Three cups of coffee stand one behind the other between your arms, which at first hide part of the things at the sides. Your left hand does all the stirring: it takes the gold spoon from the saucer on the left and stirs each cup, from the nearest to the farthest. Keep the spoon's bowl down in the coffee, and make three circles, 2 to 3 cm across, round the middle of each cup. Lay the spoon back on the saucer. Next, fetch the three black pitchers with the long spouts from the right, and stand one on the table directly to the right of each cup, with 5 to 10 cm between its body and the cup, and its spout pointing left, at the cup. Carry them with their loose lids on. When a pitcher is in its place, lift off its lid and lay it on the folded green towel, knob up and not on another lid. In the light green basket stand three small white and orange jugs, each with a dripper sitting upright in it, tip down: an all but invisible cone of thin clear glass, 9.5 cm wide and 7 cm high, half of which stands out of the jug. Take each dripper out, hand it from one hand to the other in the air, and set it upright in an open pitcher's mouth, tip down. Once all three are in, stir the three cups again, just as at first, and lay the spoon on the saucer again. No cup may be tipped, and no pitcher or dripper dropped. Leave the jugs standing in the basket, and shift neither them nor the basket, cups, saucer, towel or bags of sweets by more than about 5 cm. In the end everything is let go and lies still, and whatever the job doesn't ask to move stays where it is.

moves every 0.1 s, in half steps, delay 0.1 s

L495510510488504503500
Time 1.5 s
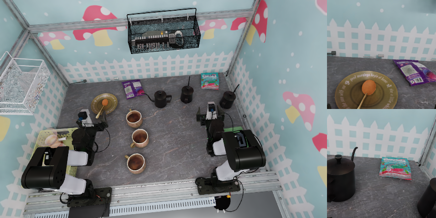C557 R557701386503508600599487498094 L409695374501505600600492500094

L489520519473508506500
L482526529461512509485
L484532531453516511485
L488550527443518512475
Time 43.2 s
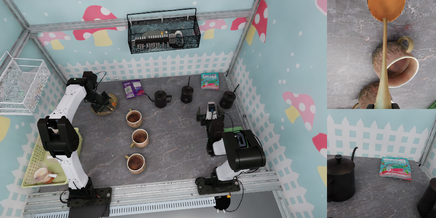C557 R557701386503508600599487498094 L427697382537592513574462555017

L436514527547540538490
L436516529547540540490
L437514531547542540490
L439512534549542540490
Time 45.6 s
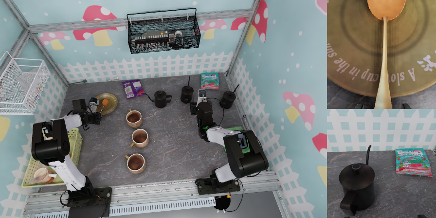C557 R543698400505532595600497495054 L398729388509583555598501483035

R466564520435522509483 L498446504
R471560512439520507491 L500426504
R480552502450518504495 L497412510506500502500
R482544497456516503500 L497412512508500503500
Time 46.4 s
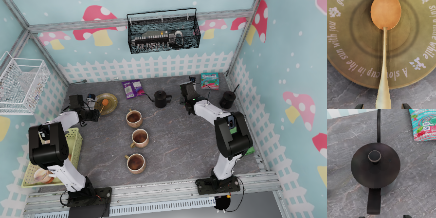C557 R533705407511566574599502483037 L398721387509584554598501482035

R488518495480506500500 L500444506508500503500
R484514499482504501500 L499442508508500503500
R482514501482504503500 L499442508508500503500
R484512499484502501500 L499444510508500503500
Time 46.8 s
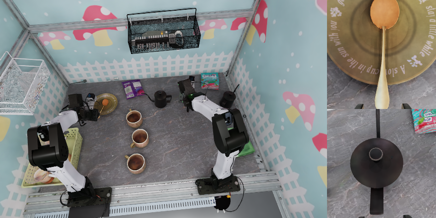C557 R531707408513572569598502480037 L398718387509584553598500482035

R488512493486502501500 L497450510508500503500
R493512491490500499500 L499456508508500503500
R495510492492500499500 L499458508508500503500
R492508493 L499458508508500503500
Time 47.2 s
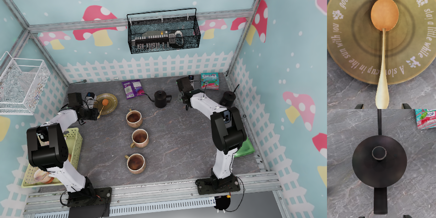C557 R531707408513574566598502479037 L398717387509585553598500482035

R494506496 L499458508510500503500
R494504498 L499460510510500503500
R496502498 L499474508506500502500
L500490504
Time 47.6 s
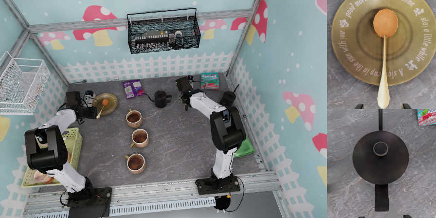C557 R530708408513576564598501479037 L397712388508582557598502483035

L500504498
L500508496
L502508498
L502506498
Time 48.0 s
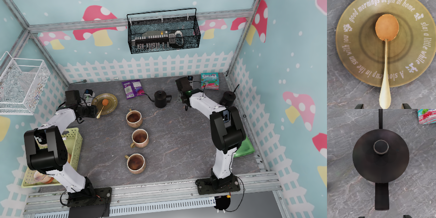C557 R530708407513576564598501479037 L397711388508582556598502483035

L500506498
L500506498
L500506498
L500506498
L500506498
L500506498
R501510510 L502506498
R502520520 L500506498
R504540530 L500506498
R505552535 L500506498
R506552529 L502506498
R506546523 L502504498
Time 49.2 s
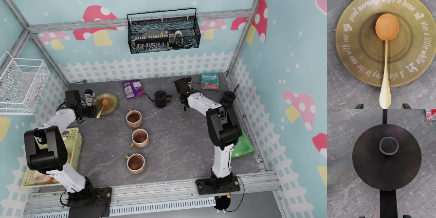C557 R529715410513577563598501479037 L397712388508582556598502483035

R509534515 L500504500
R510532507
R512530499500498498491
R512526497498498498491
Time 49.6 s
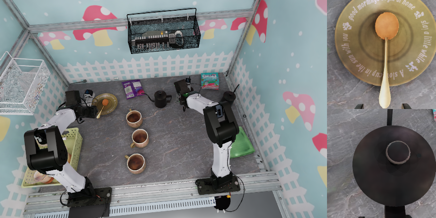C557 R528718413512575565598502479035 L397712388508582556598502483035

R512522495498498498495
R510520495
R513520493
R513520493
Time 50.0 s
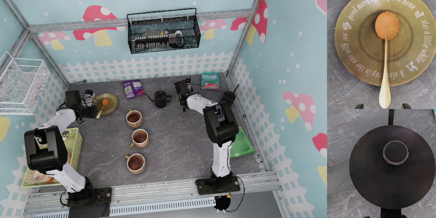C557 R528719413511575566598503480028 L397712388508583556598502483035

R511516493496500498492
R506508496498500498492
R502504498
hold
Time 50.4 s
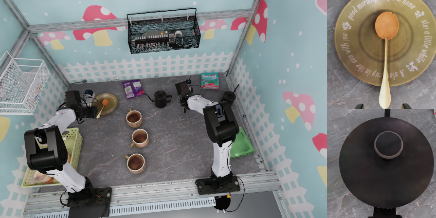C557 R530721413512575565598502480021 L397712388508583556598502483035

hold
hold
R502500500500500500480
R502500500500500500480
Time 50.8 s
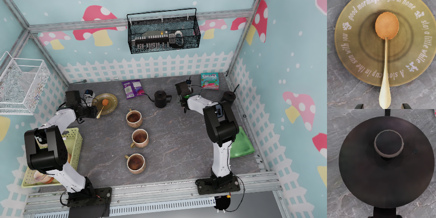C557 R530721413512575565598502480019 L397712388508583556598502483035

R500500498498500500484
R502500498498500500484
R502500498498500500484
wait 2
R500482498
R500464498
R502442498
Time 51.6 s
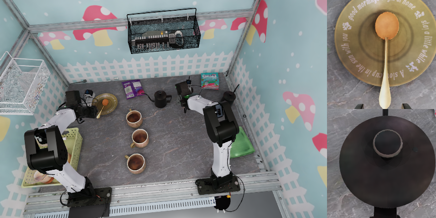C557 R530721412512576564598501481017 L397712388508583556598502483035

R500424498
R500418500
R498412504510502501490
R497416512514502503490
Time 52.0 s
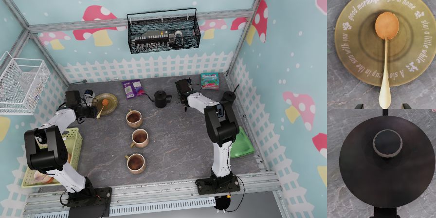C557 R530719410513580559598498481017 L397712388508583556598502483035

R495418520518502503490
R494420526522502506490
R492422527524502506490
R492422527524502506490
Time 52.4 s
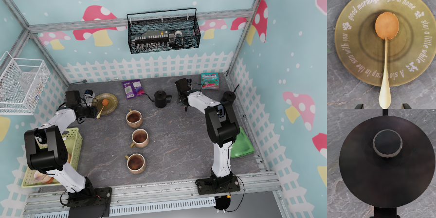C557 R531719408514582556598496481017 L397712388508583556598502483035

R492422527524502506490
R492426527524502506490
R494444524520502505490
R499470518512502503490
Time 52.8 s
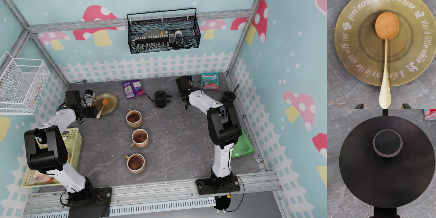C557 R530710411512577562598501481017 L397712388508583556598502483035

R501494510
R502506504
R502510502
R502510502
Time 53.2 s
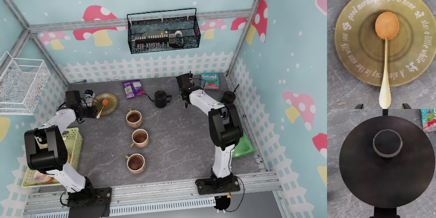C557 R530708412511576564598502481017 L397712388508583556598502483035

R502510502
R500510500
R500510500
R500510498
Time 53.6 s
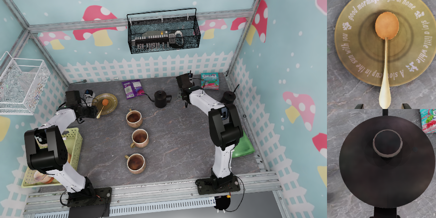C557 R530708412512575565598502480017 L397712388508583556598502483035

R500510498
R500510500
R500510500
R500506500
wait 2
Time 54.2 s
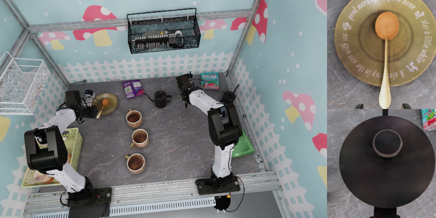C557 R530709412512576564598501480017 L397712388508583556598502483035

hold
R497484484500492500490
R494472469500482500490
R490470443500468500490
R486468419500454500490
R479472408502444502490
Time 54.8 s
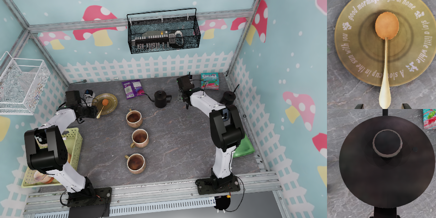C557 R530708406508577564599499489017 L397712388508583556598502483035

R471478412504438502490
R466484413502436504490
R465488411502434504490
R465490409502434504490
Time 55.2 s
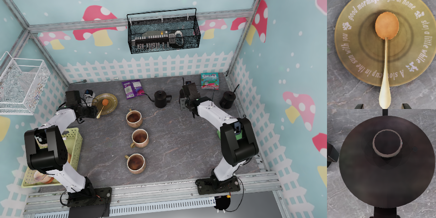C557 R529706392491577563599499516017 L397712388508583556598502483035

R465490407502432504490
R463492407502432504490
R463494403500432506490
R464502395498432506490
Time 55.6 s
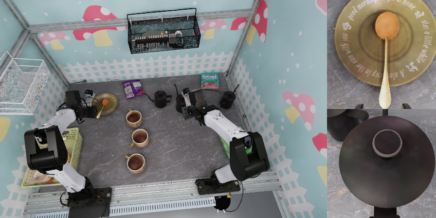C557 R527704380475576560591497542017 L397712388508583556598502483035

R464506389496430504490
R462510387494430504490
R463512385494430506490
R465514381492430505490
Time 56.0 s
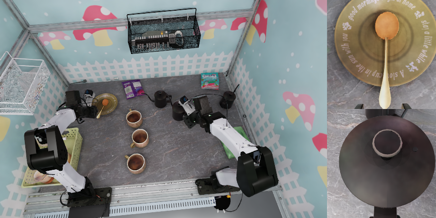C557 R525703368460576552576495565017 L397712388508583556598502483035

R465516377492428505490
R465516375489428507490
R466518371489428507490
R466520369487428509490
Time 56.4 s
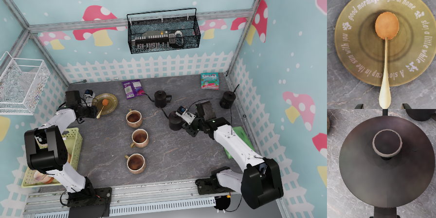C557 R523704355449577539554493584017 L397712388508583556598502483035

R466522365485428509490
R466520363485428509490
R464520359483428511490
R466522359483428511490
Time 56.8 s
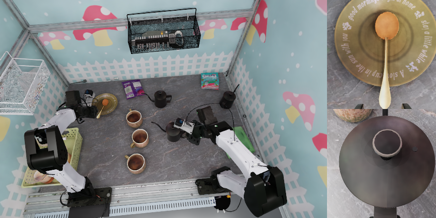C557 R521706343442578524528492596017 L397712388508583556598502483035

R472524366481434511490
R477522384481446513490
R481526400481456513490
R482530414479466512490
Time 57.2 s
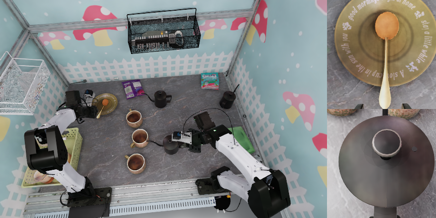C557 R520708333440579511507492599017 L397712388508583556598502483035

R484530421479470512490
R483526429479474514490
R483518437481478517490
R482514444481482517490
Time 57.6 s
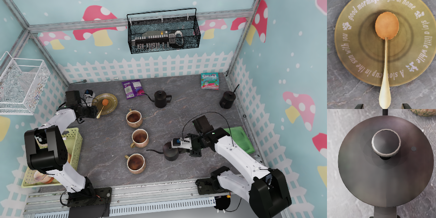C557 R520713328441580504497493600017 L397712388508583556598502483035

R482516446481484517490
R482516448479486516490
R484520447479486514490
R484516449479486514490
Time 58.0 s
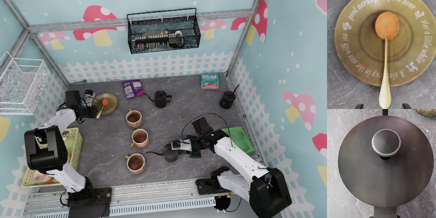C557 R519716328440580504495492600017 L397712388508583556598502483035

R484510449479486514490
R486506449479488514490
R486504449477488514490
R486504447477488514490
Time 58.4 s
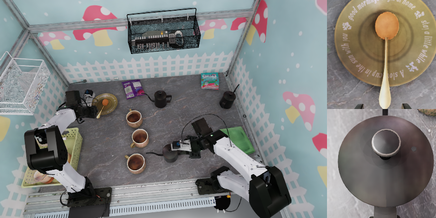C557 R519717328440580504494491599017 L397712388508583556598502483035

R486504447477488514490
R488500451479490512490
R489496461483492513490
R488492473487494511490
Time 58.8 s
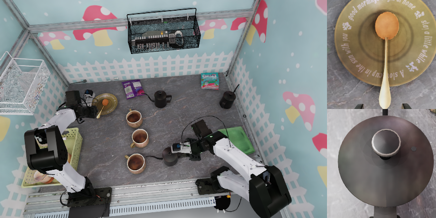C557 R519718324439579498492496600017 L397712388508583556598502483035

R489490483491496509490
R493492491495498508490
R496494496
R498496500
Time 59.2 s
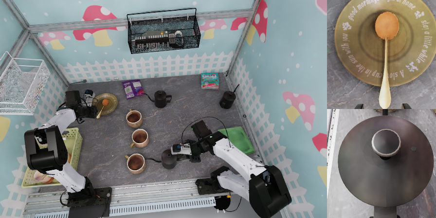C557 R517717321435576493490501599017 L397712388508583556598502483035

hold
hold
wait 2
R502514502
R502526502
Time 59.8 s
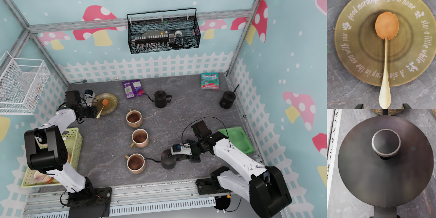C557 R517717321435575493489501599017 L397712388508583556598502483035

R502532504
R499530508
R497518512
R495508512
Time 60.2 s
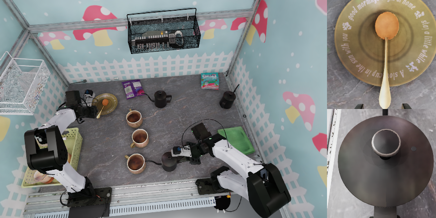C557 R518721320435576491489503599017 L397712388508583556598502483035

R499506510
R501506508
R502506506502500496520
R502506506502500496520
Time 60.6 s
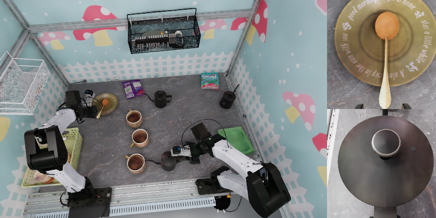C557 R517721320434575492489501599018 L397712388508583556598502483035

R504506504502500496517
R506508504
R508508501
R506508500
